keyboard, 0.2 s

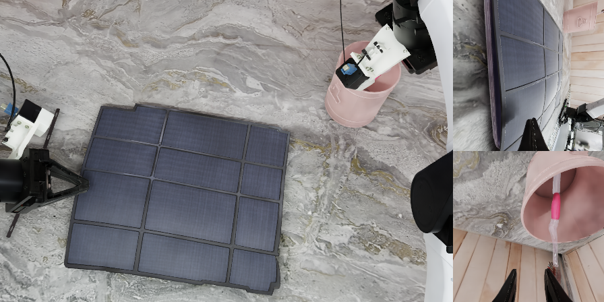R 318 680 495, 34 92 18, -46 0 89, 30. L -159 789 328, 84 51 18, 53 -85 -6, 0. Camera 848, 6 90 44, 100 -7 0

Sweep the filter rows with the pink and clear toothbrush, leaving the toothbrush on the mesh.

R> s1
